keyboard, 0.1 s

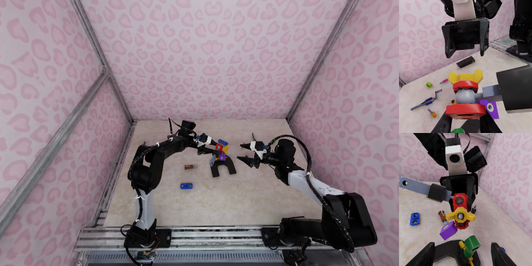R 189 651 446, -92 13 38, 34 -22 91, 60. L 80 677 485, 96 12 -25, -27 32 -91, 32. Camera 872, -1 75 66, 100 1 0

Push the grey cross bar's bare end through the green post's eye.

L> d3 i1 x32
